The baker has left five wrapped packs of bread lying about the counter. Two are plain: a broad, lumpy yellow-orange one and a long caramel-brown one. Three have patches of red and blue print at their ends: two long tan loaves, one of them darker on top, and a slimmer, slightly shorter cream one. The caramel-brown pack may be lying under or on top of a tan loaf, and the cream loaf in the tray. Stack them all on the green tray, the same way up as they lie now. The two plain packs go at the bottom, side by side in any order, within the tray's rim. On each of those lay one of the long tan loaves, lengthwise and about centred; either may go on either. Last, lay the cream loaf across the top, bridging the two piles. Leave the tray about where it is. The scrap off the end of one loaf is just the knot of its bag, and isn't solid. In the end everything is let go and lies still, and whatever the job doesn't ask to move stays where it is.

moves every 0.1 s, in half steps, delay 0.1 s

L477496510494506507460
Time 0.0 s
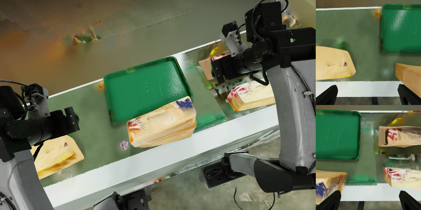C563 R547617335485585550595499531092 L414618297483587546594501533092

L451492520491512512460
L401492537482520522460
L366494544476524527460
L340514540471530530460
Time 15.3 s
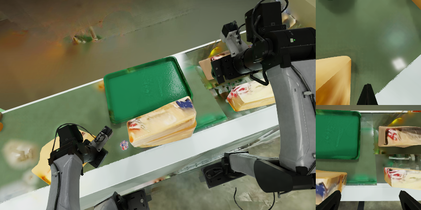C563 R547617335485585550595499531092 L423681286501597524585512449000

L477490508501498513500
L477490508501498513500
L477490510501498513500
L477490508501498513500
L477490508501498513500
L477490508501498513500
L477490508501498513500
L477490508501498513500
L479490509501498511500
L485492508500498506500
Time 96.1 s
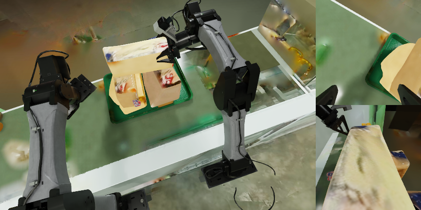C563 R485627368405526485485502599075 L413633328470585544566485574092

R496438468506490524490
R499462479507494514490
R501482488505496505490
R502502494504498499490
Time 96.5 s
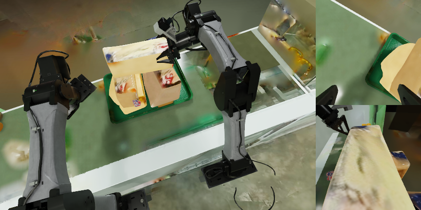C563 R485627368404525485485501599075 L413633328470585544566485574092

R500500494
R498498491
R498496491
R498496491
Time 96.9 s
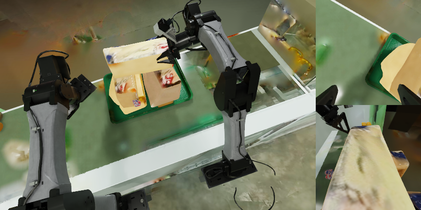C563 R485628369405527486485498599075 L413633328470585544566485574092

R498494491
R498494491
R498494491
R496494491
R498494491
R498494491
R498494491
R498494491
R498494491
R498494491
R498494491
R498494491
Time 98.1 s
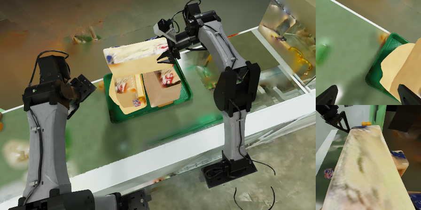C563 R485628369405527486484497599075 L413633328470585544566485574092

R498494491
R498494491
R498492491
R498494491
R498494491
R498494491
R500494492
R500494492
R500494492
R499498496498500501518
R500502500500500500518
R502502501500500500515
R500494500
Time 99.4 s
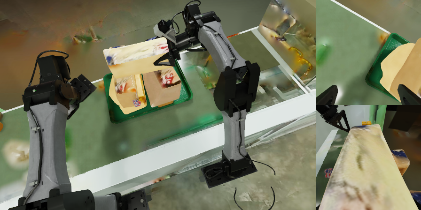C563 R485629368405527485484499599091 L413633328470585544566485574092

R500474500508500502500
R499452498515500504500
R501430496523500506500
R501408496531500508500
R502388492537500510500
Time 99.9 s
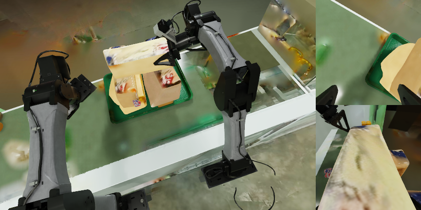C563 R485628369405528486485497599091 L413633328470585544566485574092

R501378488538498512500
R508378479539496510500
R514382471539494510500
R535408464535492509500
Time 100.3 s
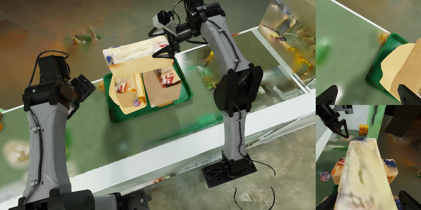C563 R485616370404526490485482597091 L413633328470585544566485574092

R556438463528490510500
R585450477533496509500
R600452492540500513500
R583468500539500510500
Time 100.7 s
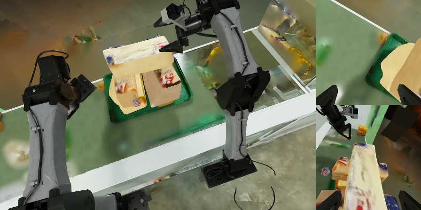C563 R494608369404526494485466593091 L413633328470585544566485574092

R559470495539496509500
R527468485529492508500
R509468482520492510500
R500478485508494508500
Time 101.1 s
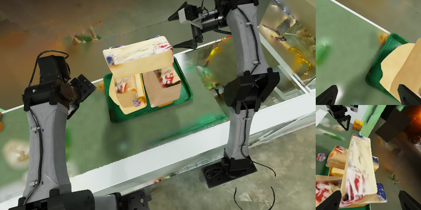C563 R504606371404527500486451586091 L413633328470585544566485574092

R497486487502494509500
R497484487502496509500
R497484487500496508500
R497482487502496509500
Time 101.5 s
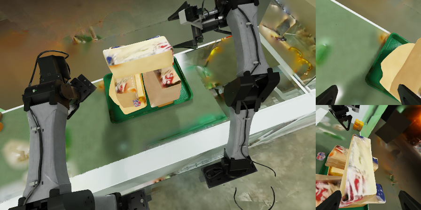C563 R504607371404527499486450586091 L413633328470585544566485574092

R497470487506496510500
R497470487508496510500
R497470487506496510500
R497470487506496510500
R498468485508496510500
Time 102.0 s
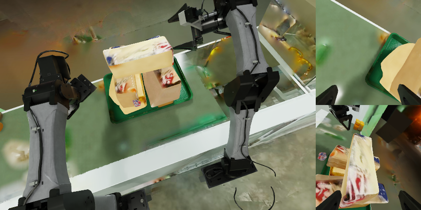C563 R504608371404527499485452586091 L413633328470585544566485574092

R497468487508496508500
R497468487508496508500
R497468487508496508500
R497466487508496508500
R497466487508496508500
R497468487508496508500
R497472487506496510500
R497472487506496510500
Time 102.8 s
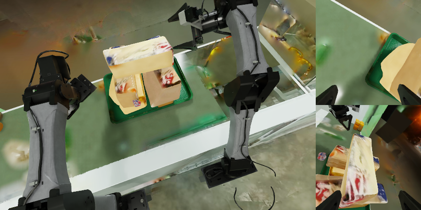C563 R504608371404527499486451586091 L413633328470585544566485574092

R497472487506496510500
R497472487506496510500
R497472487506496510500
R497472487506496510500
R499474487506496508500
R499478489505498505500
R500482492505498503500
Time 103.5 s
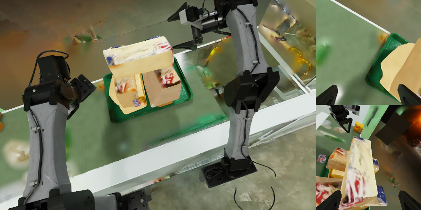C563 R504606371403524498486451586091 L413633328470585544566485574092

R500484492
R500484492
R502484492
R502484492
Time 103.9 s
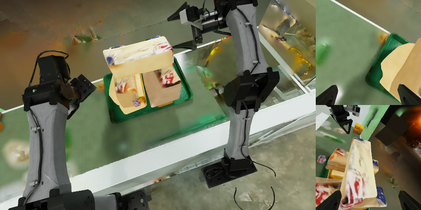C563 R504606371403523497486450585091 L413633328470585544566485574092

R502486492
R502486492
R502486492
R502486492
R502486492
R502486492
R502486492
R502486492
R502488492
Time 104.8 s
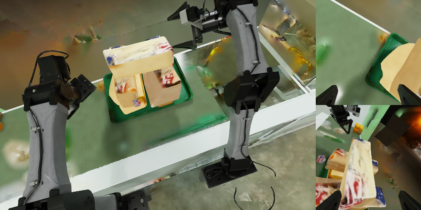C563 R504606371403523497486449585091 L413633328470585544566485574092

R502490492
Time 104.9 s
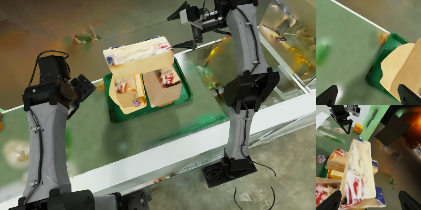C563 R504605370403523497486449585091 L413633328470585544566485574092

done
